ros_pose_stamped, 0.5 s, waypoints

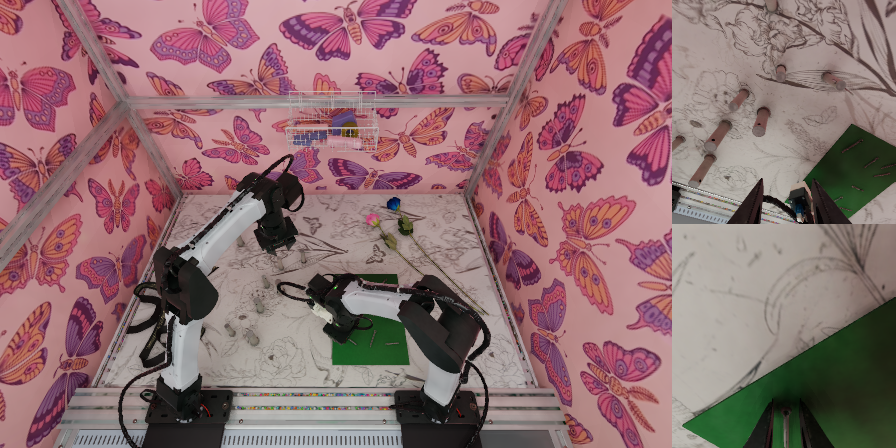R 180 -76 15, 0 0 -100, 80 -60 0, 18. L 355 96 178, 3 -1 -100, 48 -88 3, 34. Camera -126 -62 882, 63 1 -78, 0 -100 -1
right_pose: {position: {x: 0.1805, y: -0.0757, z: 0.0150}, orientation: {x: -0.893, y: -0.450, z: 0.000, w: 0.001}}
right_gripper: {position: 0.0180}
left_pose: {position: {x: 0.3549, y: 0.0961, z: 0.1785}, orientation: {x: 0.969, y: 0.247, z: 0.015, w: 0.011}}
left_gripper: {position: 0.0342}

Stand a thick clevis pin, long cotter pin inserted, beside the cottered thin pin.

right_pose: {position: {x: 0.1795, y: -0.0767, z: 0.0119}, orientation: {x: -0.894, y: -0.448, z: 0.003, w: 0.002}}
right_gripper: {position: 0.0181}
left_pose: {position: {x: 0.3224, y: 0.1134, z: 0.1597}, orientation: {x: 1.000, y: 0.028, z: 0.003, w: 0.001}}
left_gripper: {position: 0.0349}
